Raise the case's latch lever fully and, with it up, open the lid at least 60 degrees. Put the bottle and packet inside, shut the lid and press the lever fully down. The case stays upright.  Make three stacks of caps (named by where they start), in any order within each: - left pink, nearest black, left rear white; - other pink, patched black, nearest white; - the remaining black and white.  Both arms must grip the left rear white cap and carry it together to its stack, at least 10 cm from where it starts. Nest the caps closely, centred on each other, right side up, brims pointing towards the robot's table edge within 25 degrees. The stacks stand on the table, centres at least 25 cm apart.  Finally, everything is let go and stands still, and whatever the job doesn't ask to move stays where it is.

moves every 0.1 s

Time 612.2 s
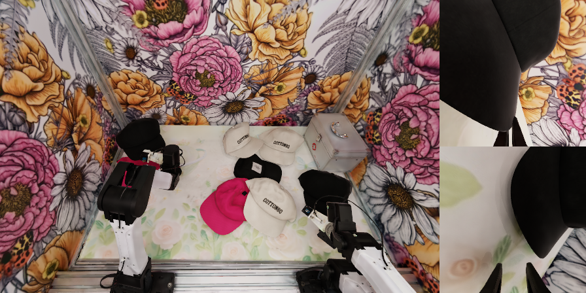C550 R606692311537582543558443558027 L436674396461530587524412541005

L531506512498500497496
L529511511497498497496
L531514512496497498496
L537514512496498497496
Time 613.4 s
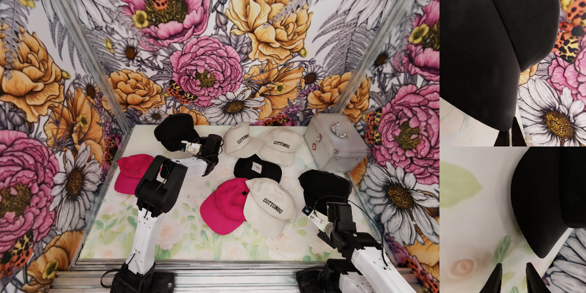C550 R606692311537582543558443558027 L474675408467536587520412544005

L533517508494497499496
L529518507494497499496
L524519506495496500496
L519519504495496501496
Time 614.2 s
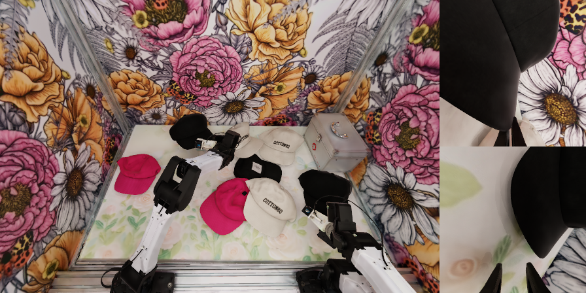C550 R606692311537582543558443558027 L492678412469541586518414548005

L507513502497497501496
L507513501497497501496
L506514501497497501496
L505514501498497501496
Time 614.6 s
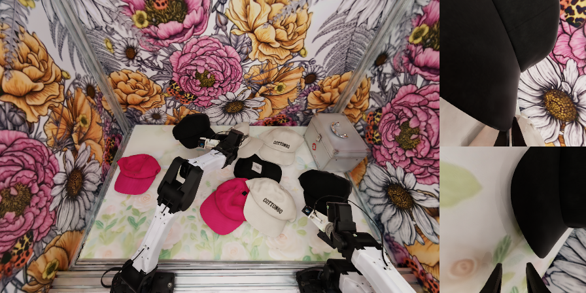C550 R606692311537582543558443558027 L495678413470542586517414548005

L504515500498497502496
L501514500498497502496
L499513500498497502496
L497511500498497501496
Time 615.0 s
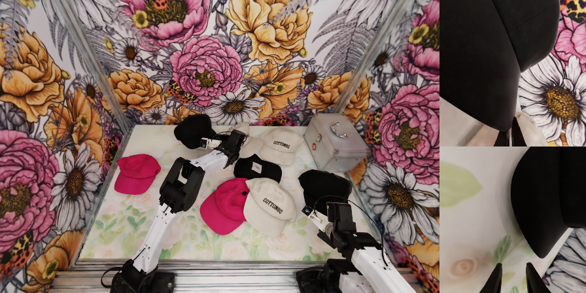C550 R606692311537582543558443558027 L497679413470543585518415549005

L497511500499497501496
L497511500499497501496
L497511500499497501496
L497510500499497501496
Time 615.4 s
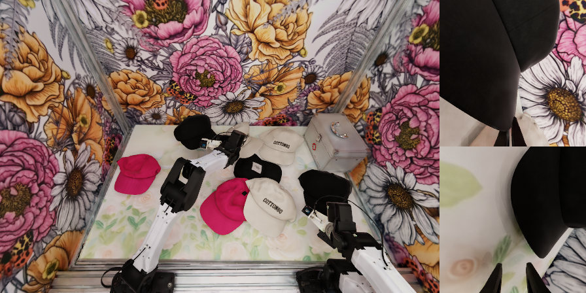C550 R606692311537582543558443558027 L496680414469543585517415550005

L498506499
L499502499
hold
L501498500
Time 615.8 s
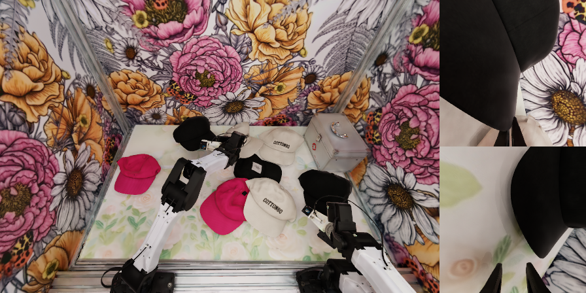C550 R606692311537582543558443558027 L496682413467543584517415550005

L501498500
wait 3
L500506500501501500496
L500512500
L500515500502501499496
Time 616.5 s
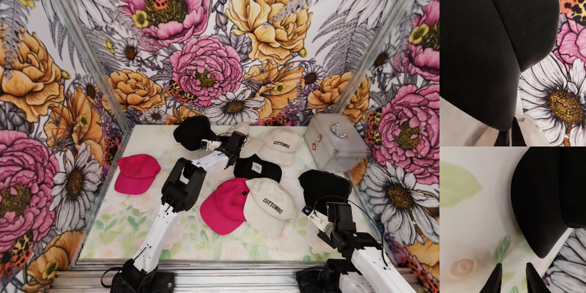C550 R606692311537582543558443558027 L496681414467542585516414548005

L499520499
L499522498
L499521499
L499519499
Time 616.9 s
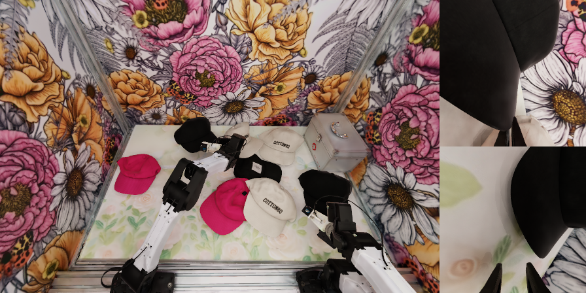C550 R606692311537582543558443558027 L496685414468541585515413548005

L499518498
L499519498
L498517497
L498515497
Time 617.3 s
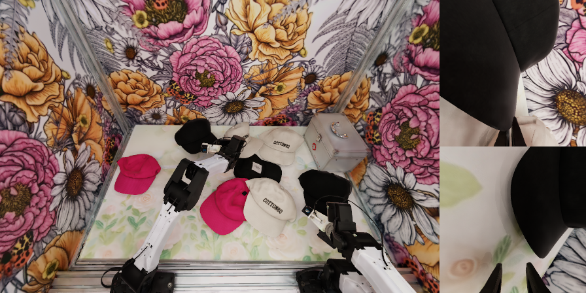C550 R606692311537582543558443558027 L496687414468541585515413547004

L498513497
L499511498
L499511498
L498511498
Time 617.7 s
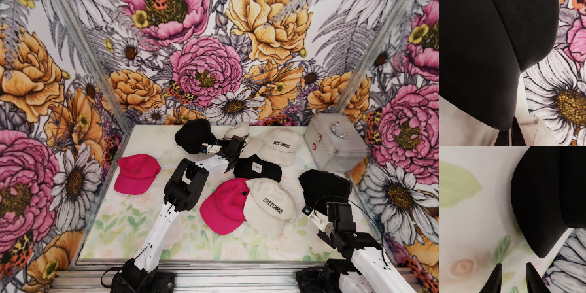C550 R606692311537582543558443558027 L496687414468541585515413547004

L498510498
L499507498
L500502500
hold
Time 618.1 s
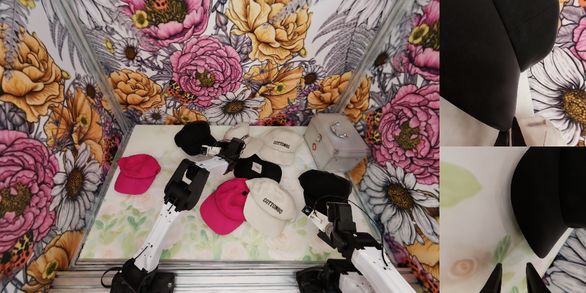C550 R606692311537582543558443558027 L496690413467542585516414548004

hold
hold
hold
L500502500498501499523
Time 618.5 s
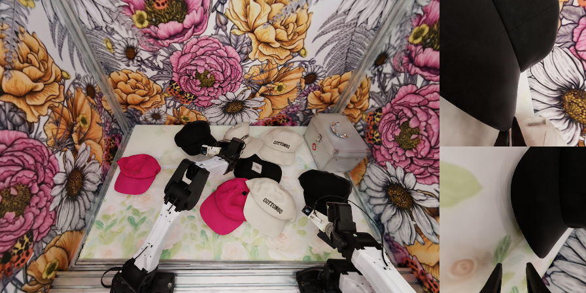C550 R606692311537582543558443558027 L496690413467541585517414548007

L499504500496501498523
L498510500490501496517
L498515499484501494500
L501513491486500493500
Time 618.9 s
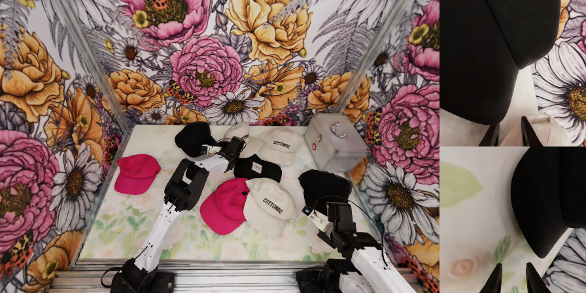C550 R606692311537582543558443558027 L497691413470547583517417553026

L502513480488499494500
L501509470490500498500
L502495467492501501500
L497464470492505507500
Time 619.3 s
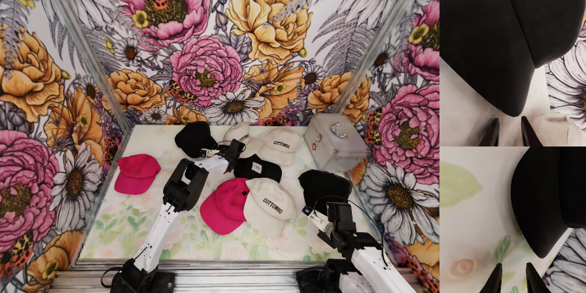C550 R606692311537582543558443558027 L496695406470555578516423561026

L490442475492508512500
L480430480493511517500
L475427482493513519500
L468444480492513522500
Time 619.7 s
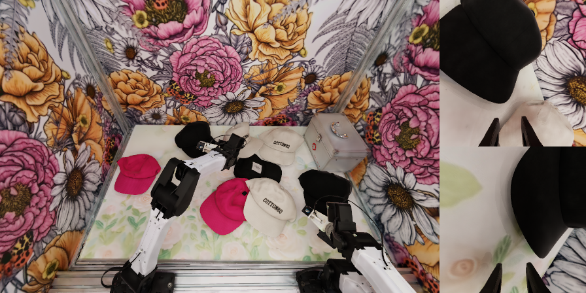C550 R606692311537582543558443558027 L493677400470555578535430562026

L462462479490513524500
L459479477489513525500
L459484477490513524500
L461483478492514523500
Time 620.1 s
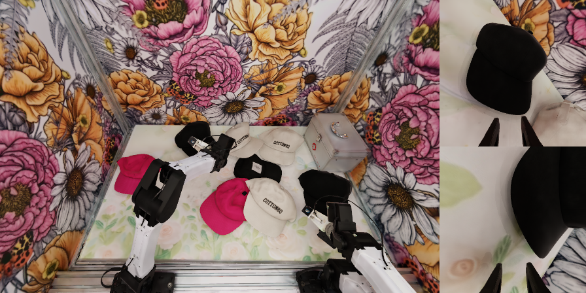C550 R606692311537582543558443558027 L480674392465556575559450564026

L463481480493515521500
L464480482494515520500
L464481483495515520500
L464482482495515520500
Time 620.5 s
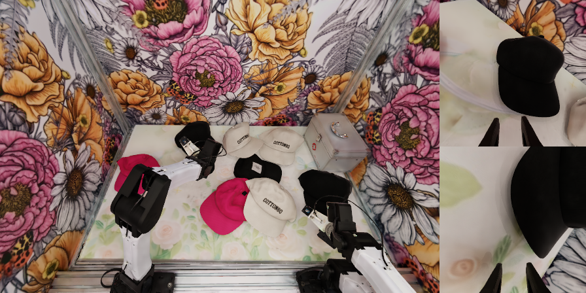C550 R606692311537582543558443558027 L467673385463555575576472558026

L465483482495515521500
L466483482495516520500
L466483483495516520500
L466484483495516520500
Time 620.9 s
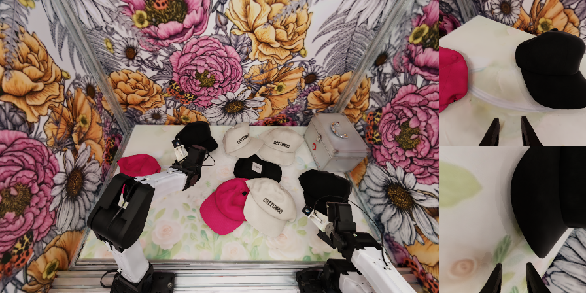C550 R606692311537582543558443558027 L454672377461554575588496548026

L467484483495516521500
L467485483495516521500
L467486482495516521500
L467486483495516520500
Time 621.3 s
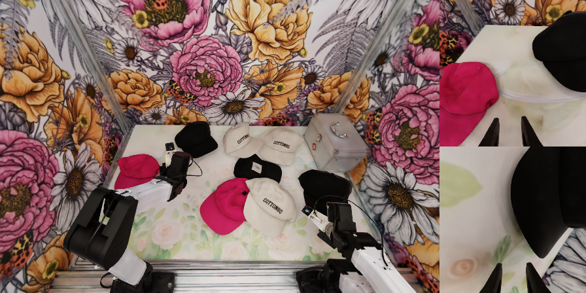C550 R606692311537582543558443558027 L442671370460552576592520535026

L468486483495517520500
L469486484495517520500
L470486484496518521500
L470487483496518521500
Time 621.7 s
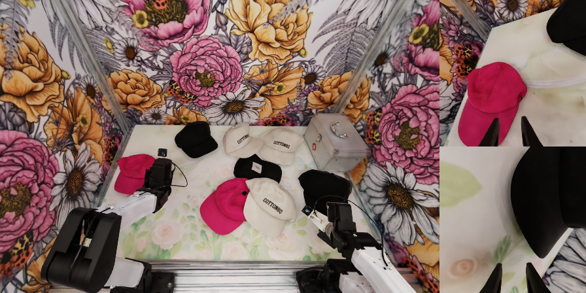C550 R606692311537582543558443558027 L430671363459550576588542519026

L470488483495518521500
L471487484495519521500
L472487485495519521500
L472488484495520522500
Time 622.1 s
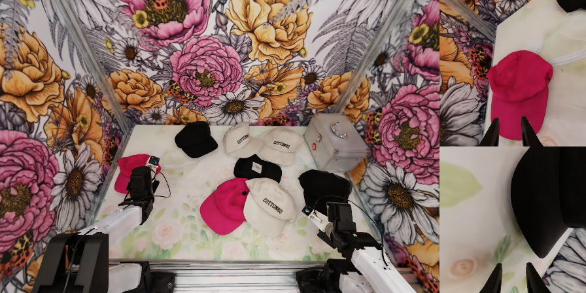C550 R606692311537582543558443558027 L417670356459548577578562503026

L473489484495520522500
L474493484495520522500
L476495485495521522500
L479504487495522522500
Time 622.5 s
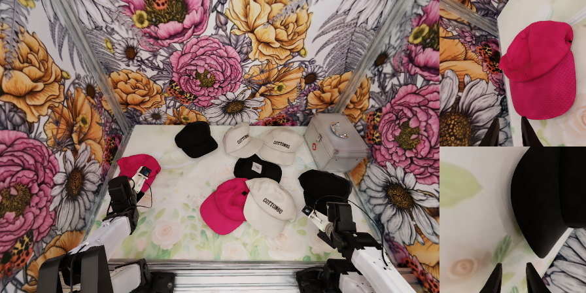C550 R606692311537582543558443558027 L406671349458548577565575489026

L481509489496522522500
L488515494497521520500
L493517498498519518500
L497512502501517515500
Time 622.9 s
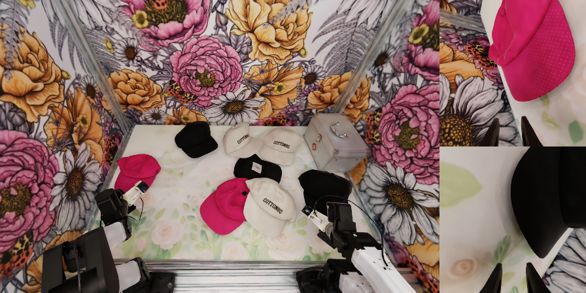C550 R606692311537582543558443558027 L399681343461550577547583470026

L497503505504514513500
L497497506506512511500
L497494507507510509500
L498495505506508507500
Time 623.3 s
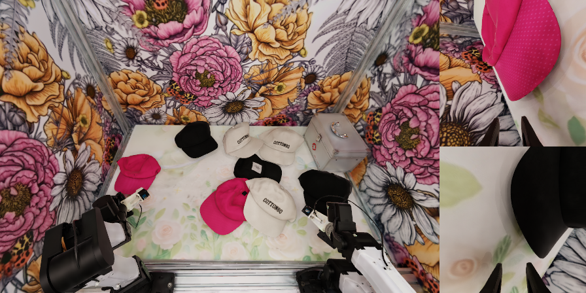C550 R606692311537582543558443558027 L396686342464548580534587463026

L499495504505507505500
L500496504505506504500
L500497503504506503500
L501500502504505503500
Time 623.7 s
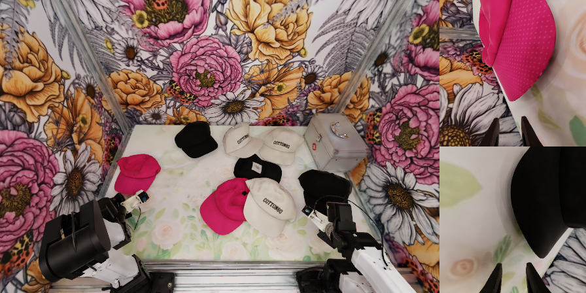C550 R606692311537582543558443558027 L395688342465546581528588462026

L501499501504505502500
L502497502504504501500
L502493503505503500500
L503491504505503500500
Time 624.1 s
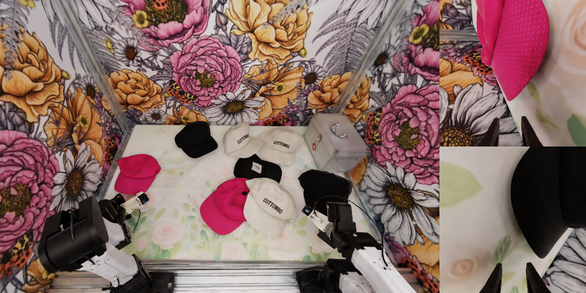C550 R606692311537582543558443558027 L395689342465545582525589462026

L503494503504502499500
L504496502503502498500
L504497501503502497500
L503497501502502497500
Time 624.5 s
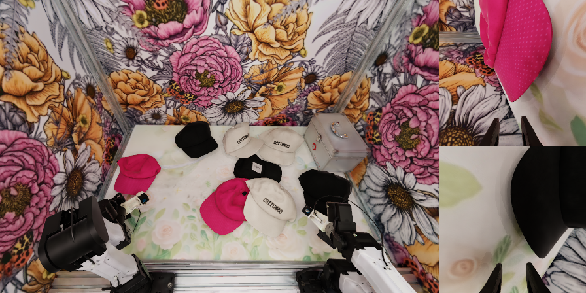C550 R606692311537582543558443558027 L395688342466543583524590463026

L502497501502501498500
L501498501
L500498501
L500498501
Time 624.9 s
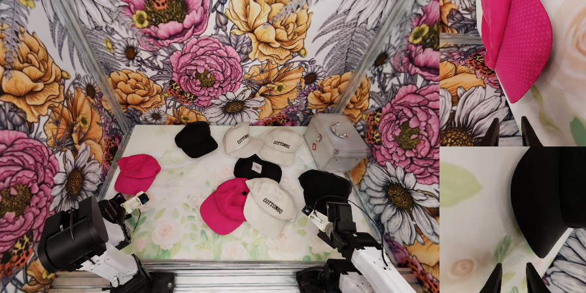C550 R606692311537582543558443558027 L396688342467543584525590464026

hold
hold
hold
hold
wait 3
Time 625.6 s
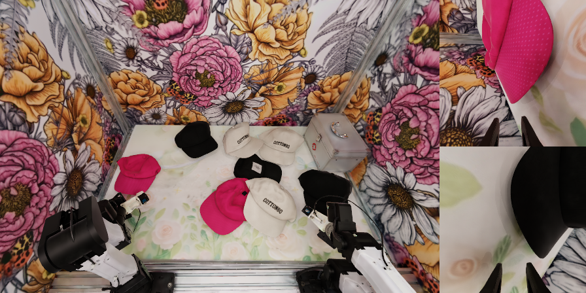C550 R606692311537582543558443558027 L396688342467543584525590464026

L496500509501500500540
L493502515501500500540
L491503518501499500521
L492503519
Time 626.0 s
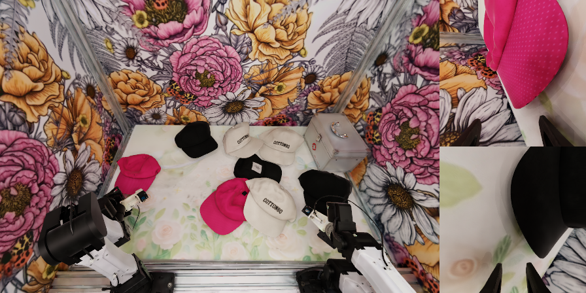C550 R606692311537582543558443558027 L394688346467542585525590465066

L493502516
L493502514
L494504510
L496506508
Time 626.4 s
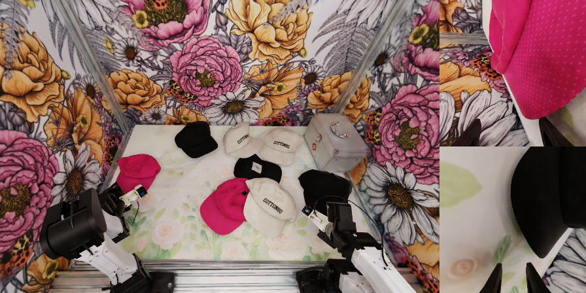C550 R606692311537582543558443558027 L392687350467540585525591467066

L497507508
L496507509
L495507510
L496509508
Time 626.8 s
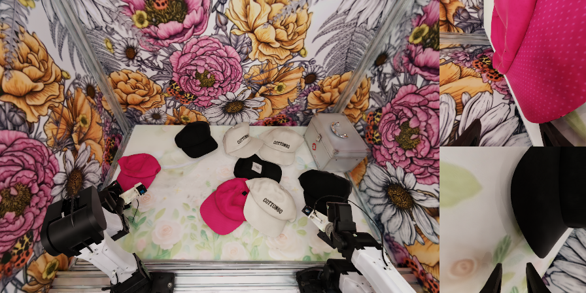C550 R606692311537582543558443558027 L391686352467539586524591468066

L497509506497500498500
L499509503497500498500
L499509502497500498500
L500508501
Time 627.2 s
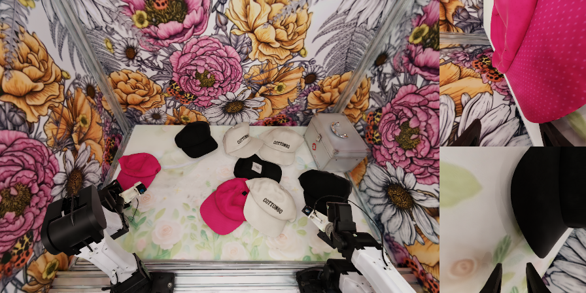C550 R606692311537582543558443558028 L391687353467540586524591467066

L500508501
L500507501
L500505501
L500503500
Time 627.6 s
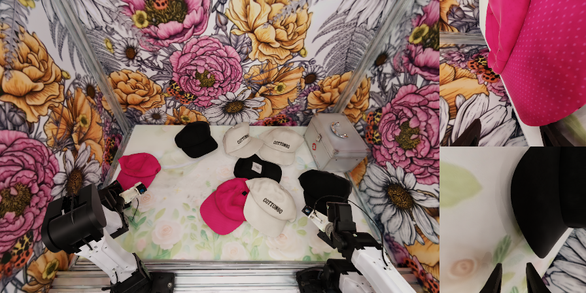C550 R606692311537582543558443558028 L391688353467542585526590465066

hold
hold
hold
L500500500501500501491
L501500500501500501491
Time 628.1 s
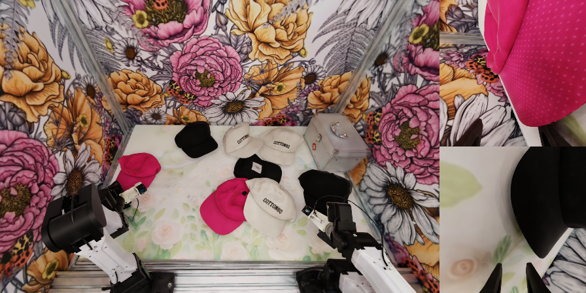C550 R606692311537582543558443558028 L391689353467543584526590465060

L500499500501500501482
L500497501501500501482
L500497500501500501482
L500497500501500501482
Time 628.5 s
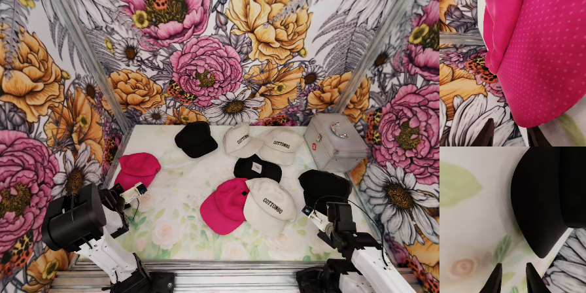C550 R606692311537582543558443558028 L391689353467543584526590465037

L500497500501500501482
L500498500501500501482
L500499499500500500485
L500500499500500500488
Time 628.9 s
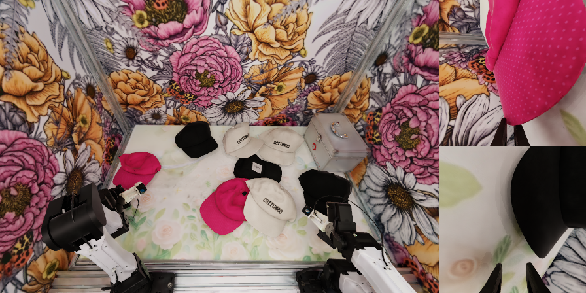C550 R606692311537582543558443558028 L391688354467541585525591466010

L501501499499500500491
L500501499499500500494
L500501499499500500495
L500501499499500500495
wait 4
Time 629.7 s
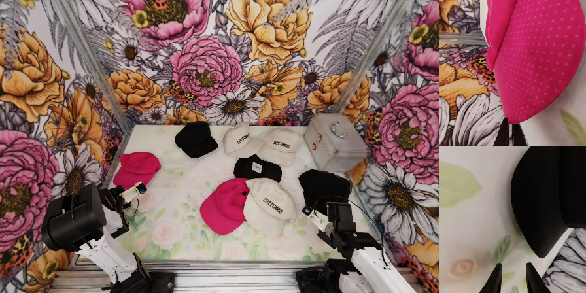C550 R606692311537582543558443558028 L391688353467541585525591466006

hold
L500491499503500501495
L500481499507500503495
L500469500511500505495
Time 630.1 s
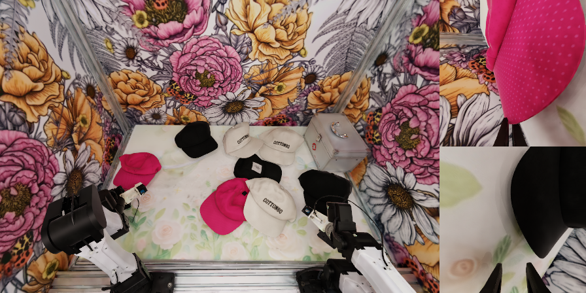C550 R606692311537582543558443558028 L392688352467541585525591466006

L498458503516500507495
L497453506518500507495
L497454506518500507495
L498464506514500504495
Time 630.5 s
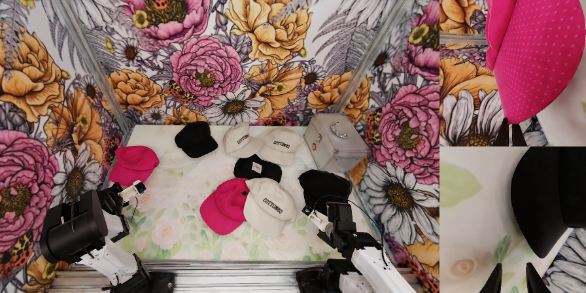C550 R606692311537582543558443558028 L392679352465530589520595476006

L498474505511501503495
L499482505508501501495
L499486504507501501495
L499487504506501501495
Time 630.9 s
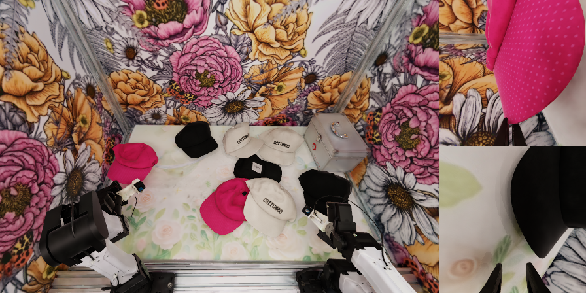C550 R606692311537582543558443558028 L391676353464526590518596479006

L499487504506501501495
L500490503505501500495
L499492502504500500495
L499495501
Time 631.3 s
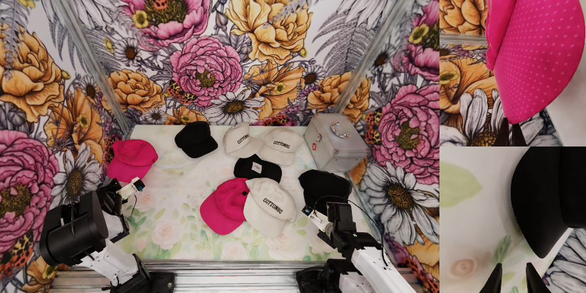C550 R606692311537582543558443558028 L392673353465523591518597483006

L499498501
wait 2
L499502500
L499502500
L499502500
L499502500
L499502500
L499502500
hold
L513504496498497498495
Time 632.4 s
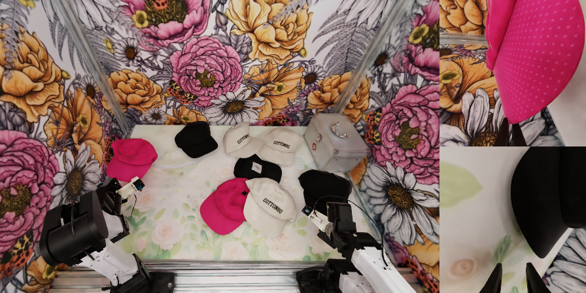C550 R606692311537582543558443558028 L391673354464521591518597484005

L527505491496495496495
L527505490496495496495
L529503487496493496495
L528506485495489495495
